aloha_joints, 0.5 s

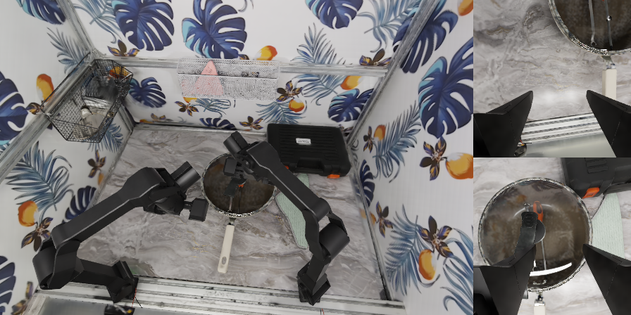R joints 39 99 100 -73 19 48, 327 -118 214, 43 -8 -90, -22 -98 -2, 60. L joints -48 82 84 -80 -4 -38, 189 109 201, 18 -9 -98, -18 -98 6, 70. Camera -121 -64 886, 61 1 -79, 1 -100 0
[-0.846, 1.430, 1.458, -1.403, -0.072, -0.662, 0.81, 0.673, 1.722, 1.738, -1.281, 0.337, 0.840, 0.70]

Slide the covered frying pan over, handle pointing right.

[-1.095, 1.805, 1.665, -1.344, 0.036, -0.956, 0.82, 0.311, 1.302, 1.399, -1.181, 0.167, 0.283, 0.70]
